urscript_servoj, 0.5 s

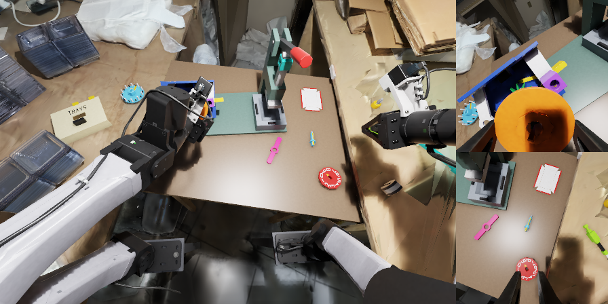R joints -37 69 74 -72 -22 -43, 242 -332 227, 51 9 -85, 18 -98 0, 19. L joints -30 71 44 -6 -14 18, 352 82 170, 82 -19 -54, -44 -81 -39, 77. Camera 32 10 599, 41 -4 -91, -6 -100 1
servoj([-0.6530, 1.1984, 1.2880, -1.2567, -0.3800, -0.7572]) # right
rq_move(202) # right
servoj([-0.5216, 1.2439, 0.7675, -0.1045, -0.2372, 0.3070]) # left
rq_move(42) # left

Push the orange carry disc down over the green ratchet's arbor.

rq_move(201) # right
servoj([-0.4644, 1.3184, 0.7102, 0.1254, -0.2477, 0.3255]) # left
rq_move(154) # left
